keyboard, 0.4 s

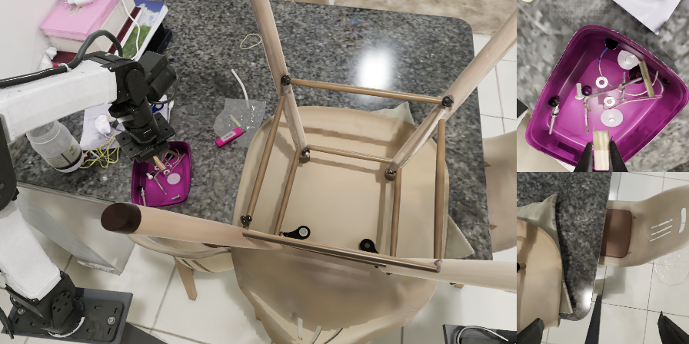R 471 392 320, 3 87 50, 100 1 -9, 92. L -252 630 441, -5 100 4, 79 1 61, 12. Camera 707, -4 84 54, 100 5 0

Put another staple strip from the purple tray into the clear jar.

L> a44 r35 w9 i4 e1 j3 x4
